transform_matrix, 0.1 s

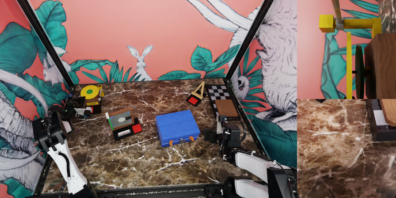R 296 -321 51, 78 -9 -62, -11 -99 1, 96. L 537 421 99, 86 -51 1, 1 -1 -100, 4. Camera -86 54 827, 63 -3 -78, -6 -100 -1
right matrix: 0.620 -0.105 0.778 0.296 -0.057 -0.994 -0.089 -0.321 0.783 0.011 -0.622 0.051; gripper: 0.096
left matrix: -0.512 0.010 0.859 0.537 -0.859 -0.006 -0.512 0.421 0.000 -1.000 0.011 0.099; gripper: 0.004

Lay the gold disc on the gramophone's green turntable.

right matrix: 0.619 -0.105 0.778 0.296 -0.057 -0.994 -0.090 -0.321 0.783 0.011 -0.621 0.051
left matrix: -0.510 0.013 0.860 0.538 -0.860 -0.004 -0.510 0.421 -0.003 -1.000 0.013 0.097; gripper: 0.000
